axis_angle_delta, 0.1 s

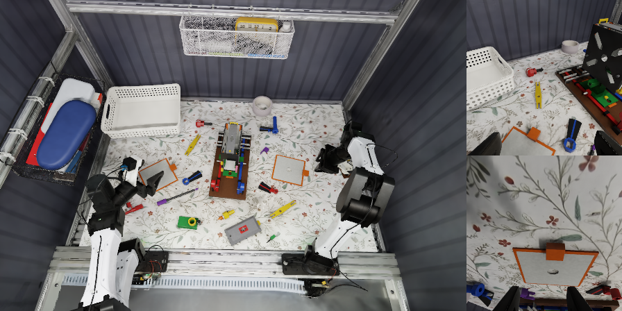R 363 -364 79, 14 31 -94, -97 24 -6, 42. L 272 260 199, 83 -49 -25, -51 -86 1, 82. Camera -100 -15 981, 48 -1 -88, 2 -100 2

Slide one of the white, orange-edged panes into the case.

right position: -1.3 0.5 -1.0; rotation: 0.41 0.91 -0.04 3.8; gripper: 4.2
left position: 0.0 0.0 0.0; rotation: -0.36 -0.14 -0.92 0.1; gripper: 8.2
